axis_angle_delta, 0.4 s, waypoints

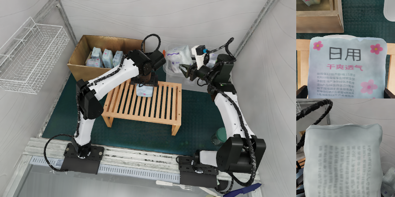R 381 -154 355, 62 77 -16, 77 -63 -2, 54. L 343 24 218, 36 3 -93, 3 -100 -3, 91. Camera -167 -34 879, 53 3 -85, 11 -99 3

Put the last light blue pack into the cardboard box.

right position: 0.0 0.0 0.0; gripper: 4.4
left position: 0.7 -0.7 -2.5; rotation: -0.42 0.70 -0.57 2.7; gripper: 9.2
